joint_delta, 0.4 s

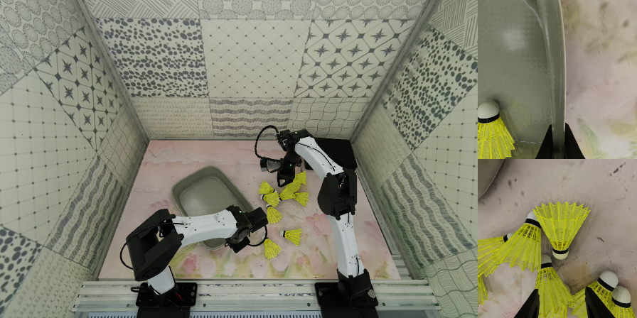R joints 19 137 130 -87 -13 -59, 413 -125 91, -14 18 -97, 96 -20 -18, 45. L joints -60 96 59 -53 -14 -6, 177 84 47, 19 12 -97, -78 -58 -22, 9. Camera -106 62 878, 63 0 -77, 0 -100 0

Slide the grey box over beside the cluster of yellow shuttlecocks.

R500500500500500500499 L487485492476511476495
